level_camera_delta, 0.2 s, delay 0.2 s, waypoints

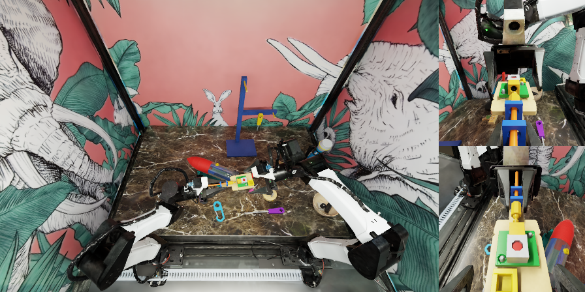R 113 611 315, -88 46 -7, -17 -18 97, 80. L 10 620 304, 98 -17 13, 16 21 -96, 20. Camera 886, 0 78 62, 100 0 0

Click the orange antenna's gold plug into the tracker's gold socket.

R501502505502503498501 L500500501501500500480
